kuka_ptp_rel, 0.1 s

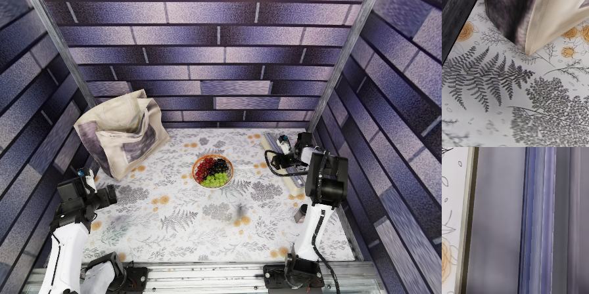R joints -13 121 80 -23 -22 -28, 484 -355 36, 50 26 -83, 35 -93 -8, 89. L joints 23 48 32 -27 4 3, 255 400 150, 70 23 -68, 31 -95 0, 94. Camera -138 -38 870, 65 -2 -76, -2 -100 1

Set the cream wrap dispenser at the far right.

R: PTP_REL {A1 1.12, A2 -1.63, A3 0.72, A4 -2.62, A5 1.33, A6 1.95}
R: GRIP(90.4)
